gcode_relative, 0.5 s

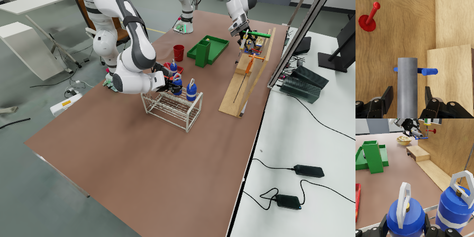R 487 -536 206, 28 81 -51, 94 -33 0, 57. L 751 110 188, 70 -18 -70, -71 -4 -70, 54. Camera 814 -1087 757, -30 51 -80, 87 50 -1

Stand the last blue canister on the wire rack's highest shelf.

T1 G91 G1 X-0.9 Y-2.4 Z2.4 A-0.2 B-0.2 C-0.1 S79.5
T2 G91 G1 X0.3 Y-0.3 Z0.2 A-0.3 B-0.2 C0.0 S1.2
